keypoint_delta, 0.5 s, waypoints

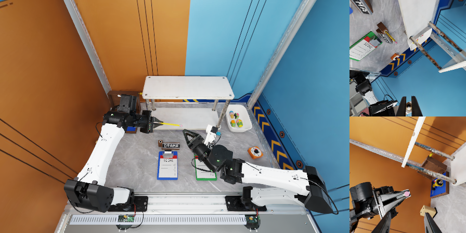R 59 541 366, -59 -3 80, 26 94 22, 43. L -62 552 432, 76 56 34, 12 -63 77, 8. Camera 863, 1 76 65, 100 -1 0

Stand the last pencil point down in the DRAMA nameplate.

R500500500499496499501504501 L502506499505500489506494495
